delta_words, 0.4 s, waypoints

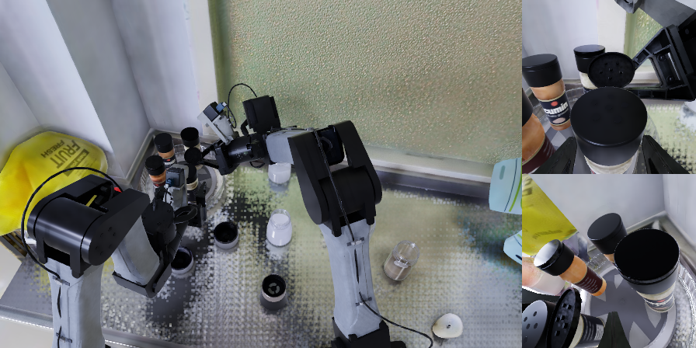R -137 716 577, -89 43 11, 31 44 84, 0. L -158 735 519, 19 16 97, 98 1 -19, 61. Camera 805, 0 80 60, 100 0 0

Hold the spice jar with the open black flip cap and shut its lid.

L away 1 tipaway 0 close 40
